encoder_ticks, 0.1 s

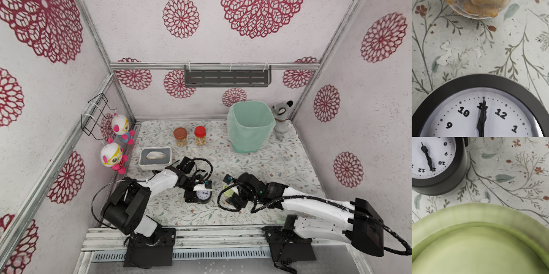R joints 56 65 36 -27 0 1, 160 -60 107, 32 47 -82, 83 -55 1, 79. L joints -30 86 40 -29 34 64, 184 85 56, -10 -59 -80, -99 17 0, 88. Camera -137 76 901, 63 -2 -78, -2 -100 1
2686,2788,2463,1746,2044,2055,79,1702,3026,2505,1717,2439,2772,88

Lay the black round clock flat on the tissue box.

2683,2760,2490,1752,2041,2055,37,1703,2996,2525,1670,2464,2772,48
